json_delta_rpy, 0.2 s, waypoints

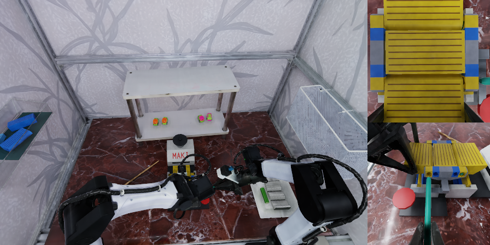R 234 -136 79, 0 87 -50, 100 0 -1, 7. L 200 8 74, 44 -1 -90, 1 -100 1, 76. Camera -116 22 828, 70 -4 -72, -6 -100 0

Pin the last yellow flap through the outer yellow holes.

{"right": {"position": {"x": 1.2, "y": 4.6, "z": 0.9}, "rotation": {"roll": 0.1, "pitch": -0.5, "yaw": 0.0}, "grip": 0.00}, "left": {"position": {"x": 0.1, "y": 0.0, "z": 0.0}, "grip": 0.73}}
